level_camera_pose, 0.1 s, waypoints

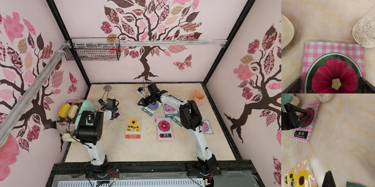R -19 805 573, -76 64 8, 46 46 76, 0. L -274 859 549, -38 72 59, 73 -16 66, 87. Camera 881, 0 76 65, 100 1 0
R495701393424564508546546576000 L431715387462572559573484566087

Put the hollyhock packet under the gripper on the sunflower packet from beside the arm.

R495701393424564508546545577000 L443716391467575558575483564088
